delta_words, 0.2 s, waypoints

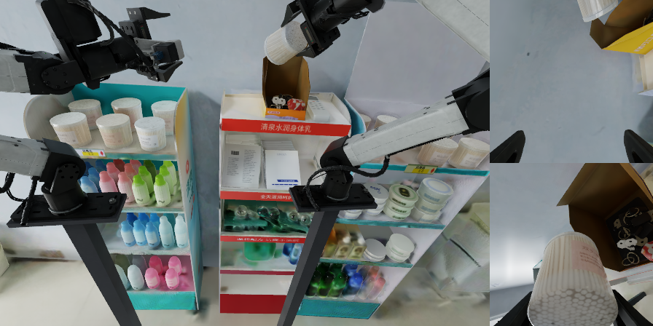R 119 70 620, -41 53 74, 59 78 -22, 69. L -160 89 592, 66 -15 74, 16 99 5, 93. Camera 408, 4 57 82, 100 -6 0

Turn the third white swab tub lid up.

R left 48 up 11 away 7 tipaway 5 ccw 2 tipleft 13 close 11 L right 0 open 1
